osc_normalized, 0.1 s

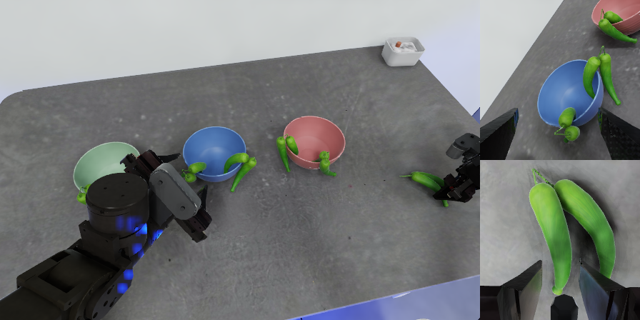R 308 -484 22, 12 25 -96, 38 -91 -18, 31. L 358 74 185, 78 -48 -40, -62 -52 -59, 69. Camera 75 35 607, 57 -11 -81, -18 -98 0

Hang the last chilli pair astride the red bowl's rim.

[-0.005, -0.005, 0.034, 0.000, 0.000, 0.000, 0.28, 0.000, 0.000, 0.000, 0.000, 0.000, 0.000, -0.58]
